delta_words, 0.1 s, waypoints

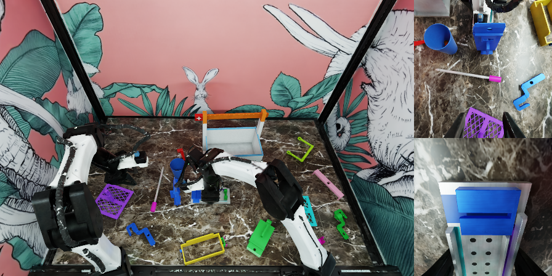R 26 871 435, 1 100 1, 1 -1 100, 66. L -242 704 415, 50 87 4, 8 0 -100, 41. Camera 887, 1 76 64, 100 -1 0

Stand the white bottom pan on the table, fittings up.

R up 25 tipaway 0 close 13 L near 1 tipaway 0 close 1
